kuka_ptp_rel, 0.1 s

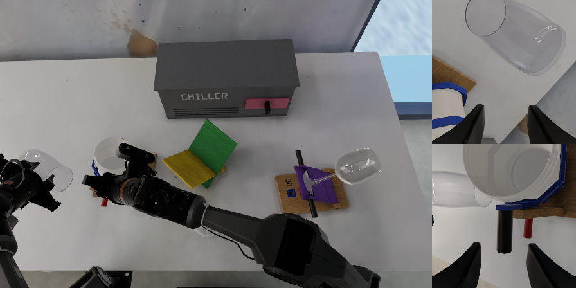R joints 72 124 -112 -5 37 83, 224 260 186, 31 65 -70, -6 -72 -69, 39. L joints 43 64 -43 -30 41 -74, 255 433 200, 63 17 -76, 52 64 57, 37. Camera 6 -18 852, 44 4 -90, 1 -100 -4

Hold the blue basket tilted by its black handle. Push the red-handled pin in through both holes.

R: GRIP(37.7)
L: PTP_REL {A1 0.84, A2 0.25, A3 4.14, A4 -4.49, A5 0.13, A6 -0.56}
L: GRIP(37.9)
